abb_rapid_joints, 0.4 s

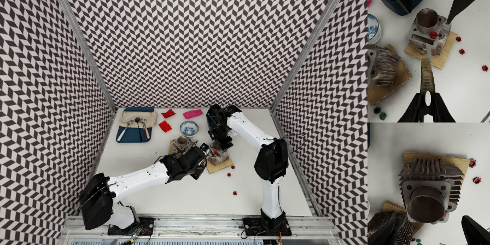R joints 27 119 111 -81 0 89, 356 -116 135, 0 1 -100, -88 -48 0, 82. L joints -57 83 59 -28 -10 -11, 234 -3 152, 46 -42 -78, -67 -74 0, 23. Camera -115 61 899, 63 1 -78, 0 -100 -1
T_ROB_R: MoveAbsJ [27.2,119.0,111.1,-81.0,-0.1,88.9], vmax, fine, tool0;
T_ROB_R: g_MoveTo 82.3;
T_ROB_L: MoveAbsJ [-57.2,82.8,59.5,-28.4,-10.1,-11.4], vmax, fine, tool0;
T_ROB_L: g_MoveTo 23.0;

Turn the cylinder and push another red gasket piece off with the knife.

T_ROB_R: MoveAbsJ [27.2,119.8,111.3,-81.2,-0.1,88.6], vmax, fine, tool0;
T_ROB_R: g_MoveTo 83.2;
T_ROB_L: g_MoveTo 7.8;
